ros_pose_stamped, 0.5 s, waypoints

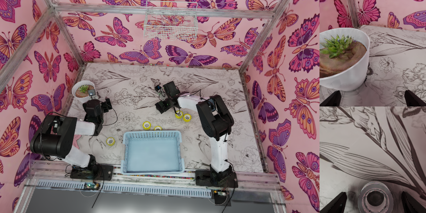R 411 -26 20, 37 37 -85, 69 -72 -1, 81. L 373 345 90, 87 32 -37, 33 -94 -3, 92. Camera -132 -27 893, 52 2 -86, 5 -100 1
right_pose: {position: {x: 0.4109, y: -0.0256, z: 0.0198}, orientation: {x: -0.892, y: -0.359, z: -0.252, w: 0.107}}
right_gripper: {position: 0.0807}
left_pose: {position: {x: 0.3727, y: 0.3449, z: 0.0901}, orientation: {x: -0.817, y: -0.132, z: -0.551, w: 0.104}}
left_gripper: {position: 0.0924}

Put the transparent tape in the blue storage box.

right_pose: {position: {x: 0.4091, y: -0.0270, z: 0.0173}, orientation: {x: -0.894, y: -0.358, z: -0.249, w: 0.106}}
right_gripper: {position: 0.0761}
